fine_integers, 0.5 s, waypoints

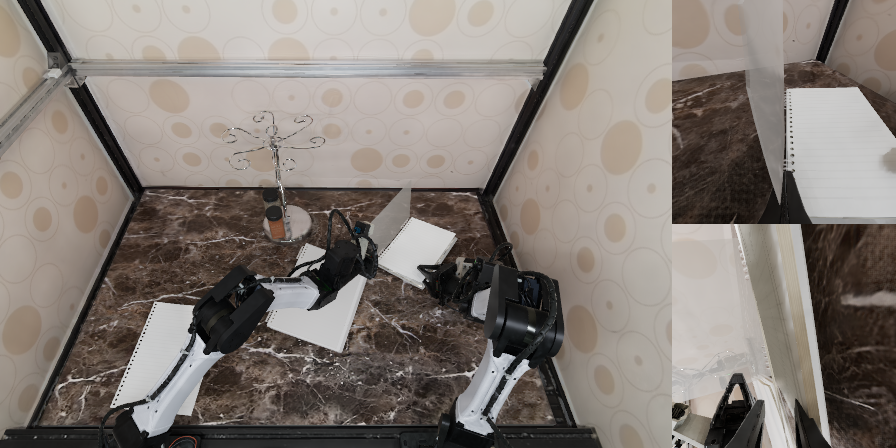R 411 -310 37, 71 56 -43, -39 -19 -90, 24. L 473 -180 61, 73 -62 -29, -60 -78 17, 2. Camera -124 -57 886, 64 -2 -77, -1 -100 1
41070,-30977,3734,-18003,9801,-5142,2445,47343,-17995,6130,20999,-5771,14660,171

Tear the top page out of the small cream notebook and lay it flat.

41890,-30868,5589,-17857,9219,-5758,2407,47418,-17942,6137,21012,-5795,14584,0
